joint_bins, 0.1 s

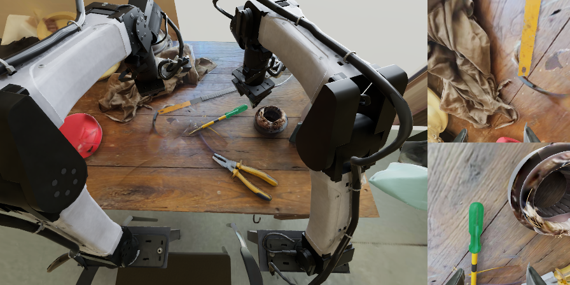R joints 20 130 120 -83 3 74, 411 -89 109, -1 -6 -100, -81 -59 4, 50. L joints -10 110 94 -59 -12 59, 428 196 139, 29 18 -94, -87 -36 -34, 45. Camera 65 7 580, 39 1 -92, 2 -100 0

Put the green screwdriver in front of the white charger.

128 132 128 131 127 132 138 128 128 128 128 128 128 129
